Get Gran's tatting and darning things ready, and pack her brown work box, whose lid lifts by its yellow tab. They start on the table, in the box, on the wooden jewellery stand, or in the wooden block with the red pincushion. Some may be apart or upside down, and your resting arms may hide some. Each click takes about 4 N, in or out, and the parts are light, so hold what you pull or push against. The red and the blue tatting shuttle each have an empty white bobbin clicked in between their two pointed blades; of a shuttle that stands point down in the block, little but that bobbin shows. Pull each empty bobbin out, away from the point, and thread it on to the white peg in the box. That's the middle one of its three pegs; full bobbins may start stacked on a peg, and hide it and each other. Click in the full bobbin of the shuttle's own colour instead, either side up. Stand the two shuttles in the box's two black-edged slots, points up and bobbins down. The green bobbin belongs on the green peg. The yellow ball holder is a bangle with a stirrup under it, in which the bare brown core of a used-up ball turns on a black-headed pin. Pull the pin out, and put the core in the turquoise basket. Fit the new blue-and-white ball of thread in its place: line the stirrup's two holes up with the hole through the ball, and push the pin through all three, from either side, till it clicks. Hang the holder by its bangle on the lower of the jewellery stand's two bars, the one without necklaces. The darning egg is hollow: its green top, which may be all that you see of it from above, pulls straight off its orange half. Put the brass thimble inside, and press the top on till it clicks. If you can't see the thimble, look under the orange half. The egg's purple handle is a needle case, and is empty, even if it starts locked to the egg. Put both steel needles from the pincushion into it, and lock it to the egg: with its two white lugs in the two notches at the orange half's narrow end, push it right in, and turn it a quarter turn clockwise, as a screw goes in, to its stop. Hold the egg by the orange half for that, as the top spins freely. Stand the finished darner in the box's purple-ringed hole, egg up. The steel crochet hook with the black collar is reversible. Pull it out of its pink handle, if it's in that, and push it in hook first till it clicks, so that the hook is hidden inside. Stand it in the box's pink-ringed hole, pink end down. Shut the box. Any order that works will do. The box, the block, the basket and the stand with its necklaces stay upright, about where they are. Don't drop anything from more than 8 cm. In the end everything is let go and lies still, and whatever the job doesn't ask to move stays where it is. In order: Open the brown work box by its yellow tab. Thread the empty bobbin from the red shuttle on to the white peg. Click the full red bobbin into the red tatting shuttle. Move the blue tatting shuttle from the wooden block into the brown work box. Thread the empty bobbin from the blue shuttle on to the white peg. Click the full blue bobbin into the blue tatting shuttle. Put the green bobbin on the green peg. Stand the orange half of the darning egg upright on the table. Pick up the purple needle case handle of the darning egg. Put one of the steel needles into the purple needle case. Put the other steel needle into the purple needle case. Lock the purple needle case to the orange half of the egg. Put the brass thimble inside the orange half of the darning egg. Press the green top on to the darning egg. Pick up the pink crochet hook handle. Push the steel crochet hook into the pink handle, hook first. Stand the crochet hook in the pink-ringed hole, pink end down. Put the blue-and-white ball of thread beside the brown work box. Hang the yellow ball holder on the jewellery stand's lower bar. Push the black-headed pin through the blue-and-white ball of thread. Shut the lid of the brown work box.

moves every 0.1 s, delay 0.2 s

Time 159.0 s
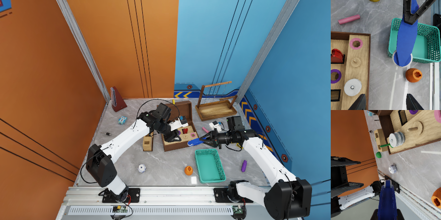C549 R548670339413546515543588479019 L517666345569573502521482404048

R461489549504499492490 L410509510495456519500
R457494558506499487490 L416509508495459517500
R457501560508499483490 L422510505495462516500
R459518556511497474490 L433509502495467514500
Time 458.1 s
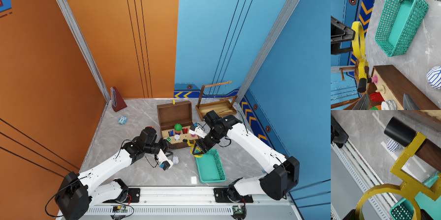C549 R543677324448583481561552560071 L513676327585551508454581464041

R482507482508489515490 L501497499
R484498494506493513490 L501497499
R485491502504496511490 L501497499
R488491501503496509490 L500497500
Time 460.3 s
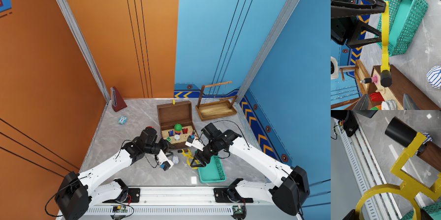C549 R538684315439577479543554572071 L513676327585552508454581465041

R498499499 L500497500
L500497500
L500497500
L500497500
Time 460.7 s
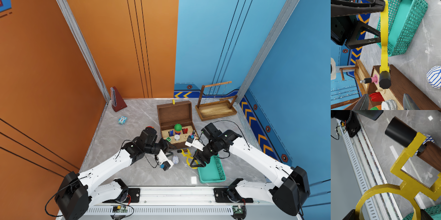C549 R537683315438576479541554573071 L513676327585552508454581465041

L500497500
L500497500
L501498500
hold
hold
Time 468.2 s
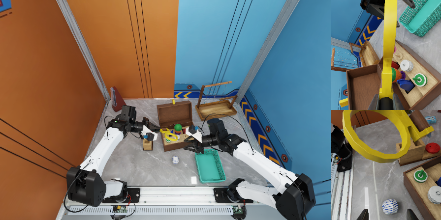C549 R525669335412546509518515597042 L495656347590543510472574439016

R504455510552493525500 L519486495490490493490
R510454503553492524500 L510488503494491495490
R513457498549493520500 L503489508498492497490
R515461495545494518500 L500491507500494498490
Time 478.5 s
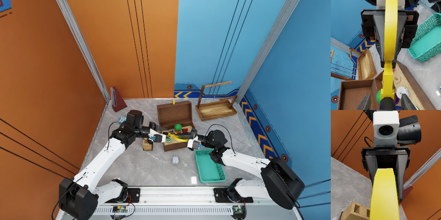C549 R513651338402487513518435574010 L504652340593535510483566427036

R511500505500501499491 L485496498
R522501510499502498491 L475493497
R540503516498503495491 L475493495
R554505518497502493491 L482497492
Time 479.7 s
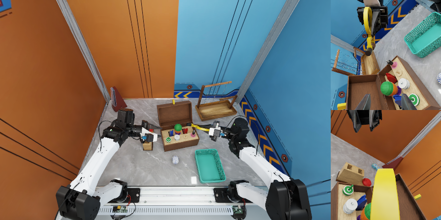C549 R545652353405505529519437575010 L495648340593535511483568428036

R523522487484499490491 L497504508494501501500
R522523486483500491491 L495502518492502501500
R523525484479501490491 L505510524485505502500
R524527480477502489491 L516522522479508504500
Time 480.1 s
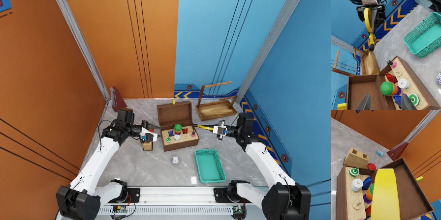C549 R554655354408520532515442580010 L495647341593535511483568428036

R527533473467504488491 L536540503472510506500
R528538464459506488491 L550551486469511508500
R522544450448508494491 L558556471469509509500
R514546439442509500491 L558559472471506511500
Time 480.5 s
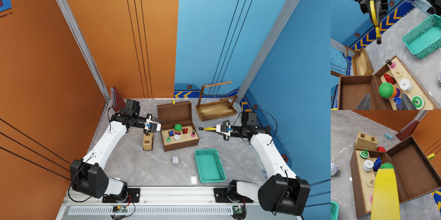C549 R563661353414539532514457589010 L502651348592538498475555420036

R505543434441511512491 L556563474473503514500
R499541433442514521491 L556564476475502515500
R495533439449516528491 L555562476477501516500
R492522448457517531491 L553561476479500516500
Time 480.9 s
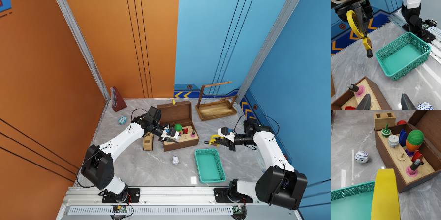C549 R570676339418554519524502597010 L522665337587542474460530414036

R490511462470516529491 L548556479482499516500
R490505473479514526491 L544550482485498515500
R491505485488511520491 L538539487489498512500
R492508492492508515491 L533532490492498509500
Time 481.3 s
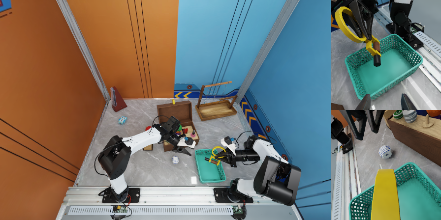C549 R570689323411543513533545583010 L539681327578547459451506413036

R493506497496506511491 L526528493495497507500
R494504500498505509491 L522527494497497505500
R495499501498505508491 L514522497498497505500
R495495500497505508491 L508518501499497504500
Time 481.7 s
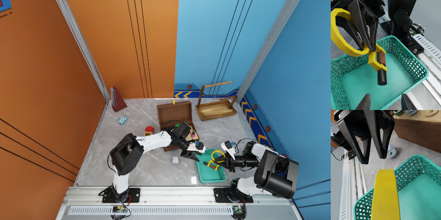C549 R569694320408537514533553578010 L549688322575548455450496413036

R495493499497505508491 L503515503499497504500
R494491498496505509491 L502514503499497504500
R494491497495505509491 L501515503499498504500
R494491497495505509491 L500515503499498504500
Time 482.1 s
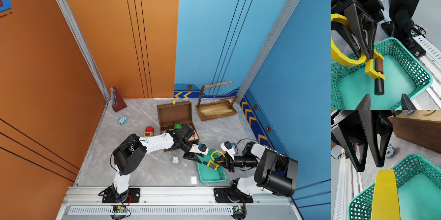C549 R570695321408537514533551579010 L552690321575548455451496413036

R493491497495505509491 L500515503499498504500
R493491497495505509491 L500515502499498504500
R493490497495505509491 L500515502499498504500
R494490497495505509491 L500515502499498504500
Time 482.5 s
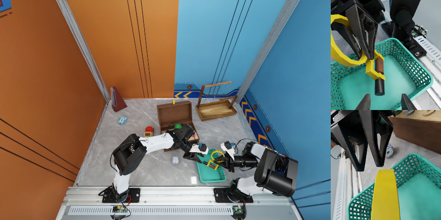C549 R570696321408537515533551579010 L552690321575548455451495413036

R494490497495505509491 L500515502499498504500
R494490497495505509491 L500516501499498504500
R494490497495505509491 L499516501499498504500
R494490497495505509491 L499516501499499504500
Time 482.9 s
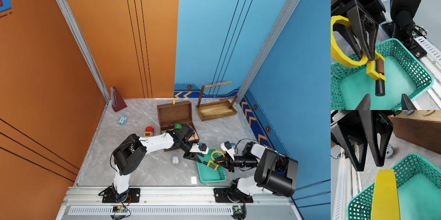C549 R570696321408537515533551579010 L553689321576548455451496413036

R494490497495504509491 L498517502499499505500
R495491497495504508491 L498517501499499505500
R495491497494503508491 L499517501499499505500
R495491496494503507491 L499517500499499505500
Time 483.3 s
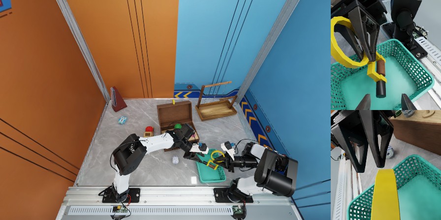C549 R569695321408536516533551579010 L553689321576548456451496413036

R495491496494503507491 L498517501499499505500
R495491496495503507491 L498517501499499505500
R495491497495503507491 L498517501499498505500
R495491496495503507491 L498517500499499505500
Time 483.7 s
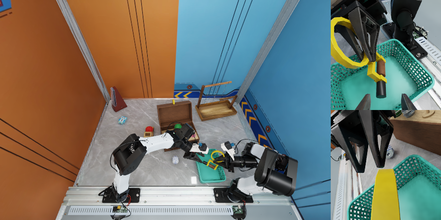C549 R569695321408535516533551579010 L553689321576548456451496413036

R495491496495503507491 L498517501499499505500
R495491497495503507491 L498517501499499505500
R495491497494503507491 L498517501499499505500
R495491496494503507491 L498517500499499505500
R495491497494504507491 L498517500499499505500
R495491497494504507491 L498517501499499505500
R495491497494504507491 L498517501499499505500
R495491497494504507491 L498517501499499505500
R495491497494504507491 L498517500499499505500
R496492496495503506491 L498517501499499505500
R497494497496502504491 L498515500499499504500
R499496498498501503491 L498513500499499504500
R499498499 L498512500499499504500
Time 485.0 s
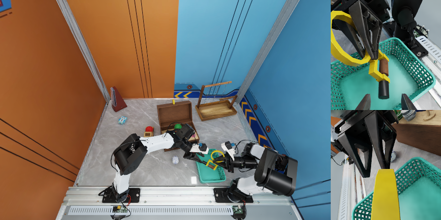C549 R568694320407532517533555577010 L553690321575548456452495413036

L498512500499499504500
L498512500499499504500
L498512500499499504500
L498512500499499504500
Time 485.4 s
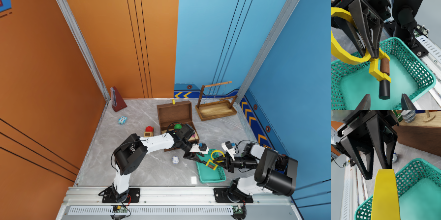C549 R568693320406531517533557576010 L553690321575549456452495413036

L498511500499499503500
L498508500
L498504499
L498503499
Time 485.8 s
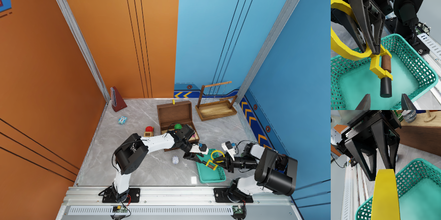C549 R568693320406530517532557575010 L553692322575550456453494412036

L499503499
L498503499
L499503499
L499503498
L499503498
L503508496500500502500
L508512494
L512516492501500503500
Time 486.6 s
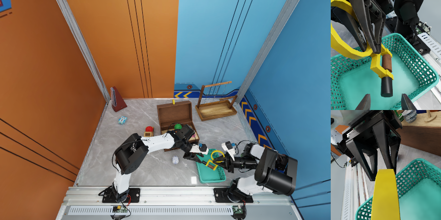C549 R568693320406530517532557576010 L553693322575550457453494412036

L516515491502499503500
L513508496
L509500501
L506496504502498498500
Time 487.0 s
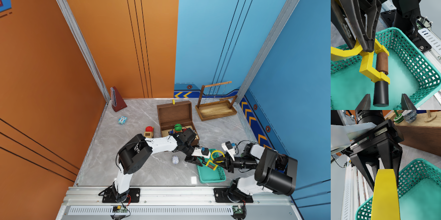C549 R568693320406530517532557576010 L555698318572554456452491413036

L505495504
L504496504
L504496503
L504495503
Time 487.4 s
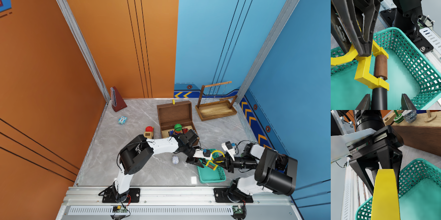C549 R568693320406530517532557576010 L556699318571555457453492412036

L504496503
L504495502
L504496502
L504496502
L503496503
L503496503
L503496502
L503496502
L503496502
L503496502
L503496502
L503496502
L502497501
L501497501
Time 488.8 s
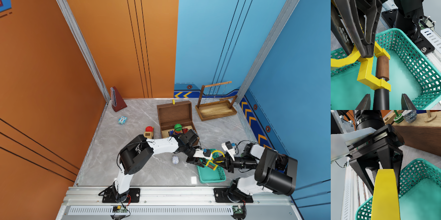C549 R568693320406530517532557576010 L557699318572555457453493412036

L501498501
L501498501
L501498501
L501498501
L500498504
L500498507500498500500
L500498506
L499500505
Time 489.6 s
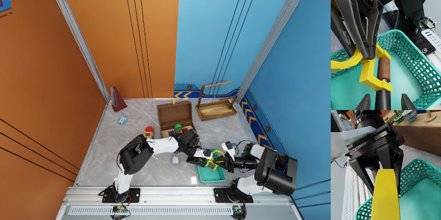C549 R568693320406530517532557576010 L557698318573554458453494412036

L499500504
L499500503
L499500503
L499500503
L499500503
L499500503
L499500503
L499500502
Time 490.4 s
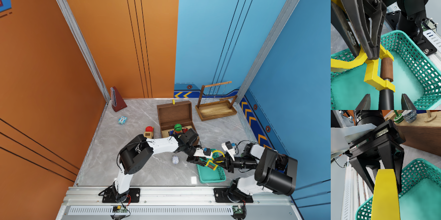C549 R568693320406530517532557576010 L557698319573554458454494411036

hold
hold
hold
hold
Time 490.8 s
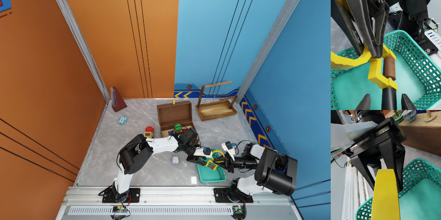C549 R568693320406530517532557576010 L557698320573554459455494411036

L500501496500501500500
L501502492500502500500
L501502492
L500502493
L500501496
L500501496
L500502496
L500502496
L500501495
L500502495
L500501496
L500502496
L500502495
L500501496
L500502496
L500502496
L500501495
L500502495
L500501496
L500502496
L500502496
L500502495
L500502496
L500502496
L500501496
L500501496
L500501495
L500502495
L500502496
L500501496
L500502496
L500502496
L500501495
L500501495
L500501496
L500502496
L500502496
L500502496
L500501495
L500501495
L499502496
L499502496500502500464
L500502496500502500464
L500501496500501500485
L501501497500501500486
L500501498500501500486
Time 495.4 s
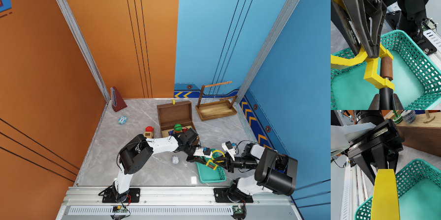C549 R568693320406530518532557576010 L557698319573554458454493411015

L500501498500501500486
L500501498
L501501497
L501501497
L501501497
L500501498
L500501498
L500501498
L501501497
L499502500500500500490
R500501499499499499491 L496502505500499501490
R501501498 L495503506
R501502498 L494504505500498502490
R501502498 L492503506
R500502498 L490503507
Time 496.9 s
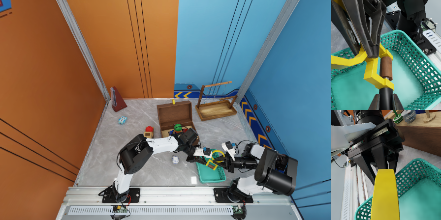C549 R568693320406530517532557576010 L557698319573554458454493412015

R500501498 L488502508
R500501498 L485501509501499501490
R500501499 L483500509
R499501499 L480499509501499501490
L476498511
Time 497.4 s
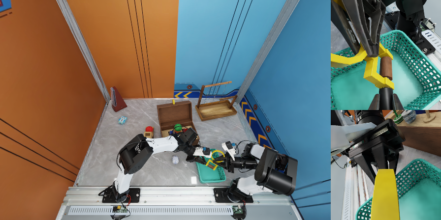C549 R568693320406530517532558575010 L556698320573553457453493412015

R500500500 L473497512501499501490
L471496513
L470496513
L468495513
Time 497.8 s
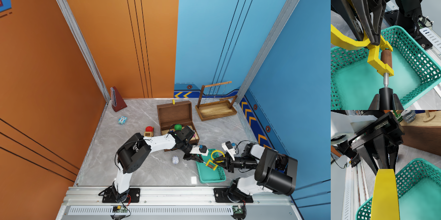C549 R568693320406530517532558575010 L552697322573553456453492412015

L467495513
L475496508
L483498504
L490498498
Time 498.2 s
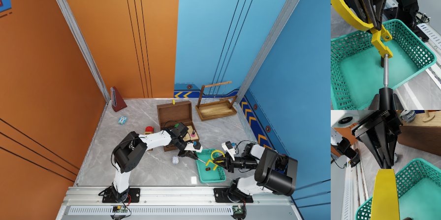C549 R568693320406530517533558575010 L545696327573552457453492412015

R501501502 L493497494
R501501503 L494496494
R501501503 L494495494
R502501503 L495495494
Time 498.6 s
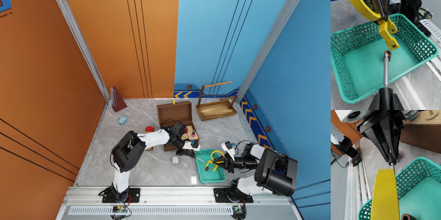C549 R567693319406531516532559574010 L543696328573554458454493411015

R502501503 L495495494
R502501503503500500491 L495495495
R502501503503500500491 L495495494
R502501503503501500491 L495495494
R502501503 L495495494
R502501503 L495495494
R502501503 L495495494
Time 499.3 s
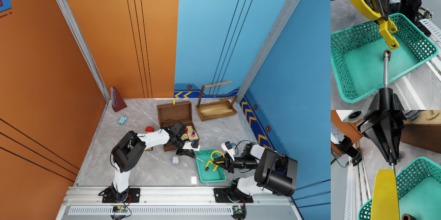C549 R567693319406531516532559575010 L543696328573554458454493411015

R501501503 L496495495
R501501503 L498495497
R501501503 L499498499
R502501503
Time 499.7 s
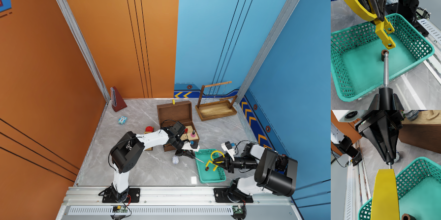C549 R567693319406531516531559575010 L541695327573554458454494412015

R502501503
R501501503
R501501503
R501501503
R502501503
R502501503
R501501503
R501493504 L491493499
R501484506 L483486499
R501476508 L474481497499498500490
R500472508 L469479496
